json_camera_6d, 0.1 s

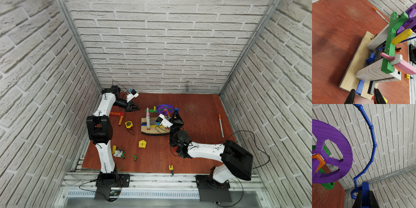R 119 52 759, 11 -85 52, 27 -47 -84, 9. L -128 29 878, 84 30 46, 34 37 -87, 25. Camera 915, 2 -62 -79
{"right": {"position": [0.119, 0.052, 0.759], "rotation": [-0.957, -0.231, -0.176, 0.269, -0.474, -0.838], "gripper": 0.009}, "left": {"position": [-0.128, 0.029, 0.878], "rotation": [0.432, -0.879, -0.203, 0.340, 0.367, -0.866], "gripper": 0.025}}

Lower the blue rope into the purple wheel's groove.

{"right": {"position": [0.113, 0.052, 0.764], "rotation": [-0.959, -0.226, -0.173, 0.262, -0.469, -0.843], "gripper": 0.000}, "left": {"position": [-0.128, 0.030, 0.878], "rotation": [0.432, -0.879, -0.203, 0.340, 0.367, -0.866], "gripper": 0.025}}
